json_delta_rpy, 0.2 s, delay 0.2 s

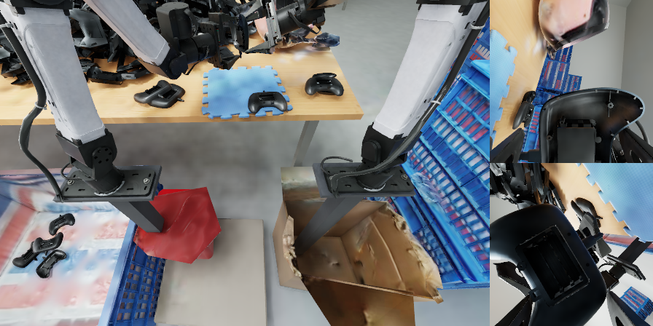R 352 -22 186, 2 94 -35, -64 -26 -72, 71. L 397 10 162, 64 -77 -6, 19 9 98, 91. Camera -249 -3 418, 59 -2 -81, -2 -100 1

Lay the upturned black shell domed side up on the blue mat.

{"right": {"position": {"x": 0.7, "y": -10.0, "z": -4.7}, "rotation": {"roll": -6.5, "pitch": -9.8, "yaw": 4.0}, "grip": 0.71}, "left": {"position": {"x": -7.6, "y": 39.5, "z": -0.5}, "rotation": {"roll": 1.2, "pitch": 3.9, "yaw": 3.4}, "grip": 1.00}}
